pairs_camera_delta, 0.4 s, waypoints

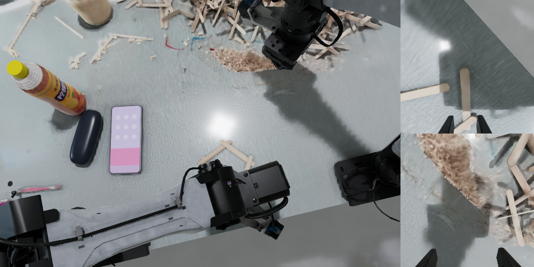R 178 -163 635, 12 20 97, 61 -79 9, 59. L 54 134 654, 11 20 97, -54 83 -11, 23. Camera 707, -11 -20 -97

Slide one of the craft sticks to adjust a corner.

R: position x=+0 y=+0 z=+0 rotation rx=+0.0 ry=-0.2 rz=+0.0 grip=+1 | L: position x=+3 y=+5 z=+25 rotation rx=-0.3 ry=-1.2 rz=-1.2 grip=+1
